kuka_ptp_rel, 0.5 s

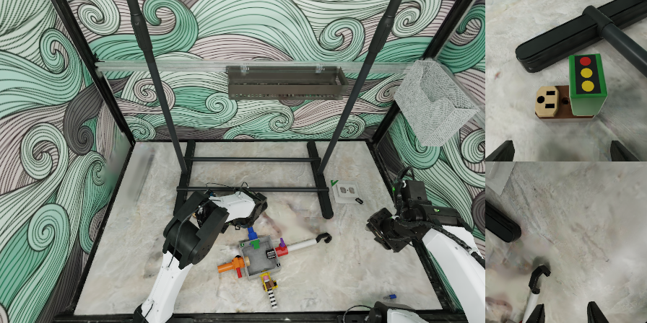R joints -6 66 54 -64 -2 50, 229 -325 155, 27 1 -96, -81 -54 -24, 31. L joints -39 130 83 -63 -52 -107, 352 183 33, 37 72 -59, 86 -50 -7, 76. Camera -52 74 844, 63 -1 -78, -1 -100 1

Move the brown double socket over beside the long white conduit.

R: PTP_REL {A1 -1.34, A2 0.43, A3 -0.62, A4 0.31, A5 -1.26, A6 -1.85}
R: GRIP(31.7)
L: PTP_REL {A1 -0.88, A2 -0.24, A3 -2.95, A4 2.29, A5 -3.46, A6 -3.93}
L: GRIP(76.0)
